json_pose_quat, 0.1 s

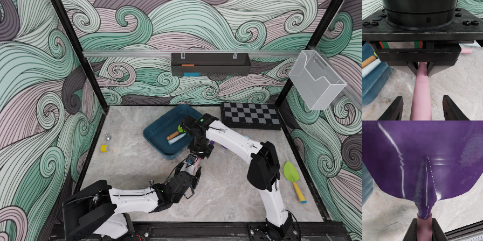R 292 -13 123, -1 -1 -100, -51 -86 1, 20. L 240 16 132, 80 -47 -37, -50 -86 1, 54. Camera -127 75 884, 65 -1 -76, -1 -100 0
{"right": {"position": [0.292, -0.013, 0.123], "rotation": [0.005, 0.965, -0.263, -0.005], "gripper": 0.020}, "left": {"position": [0.240, 0.016, 0.132], "rotation": [0.148, 0.800, -0.214, 0.540], "gripper": 0.054}}

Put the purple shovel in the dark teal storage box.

{"right": {"rotation": [0.004, 0.965, -0.261, -0.006], "gripper": 0.000}, "left": {"position": [0.241, 0.015, 0.128], "rotation": [0.145, 0.800, -0.225, 0.537], "gripper": 0.012}}
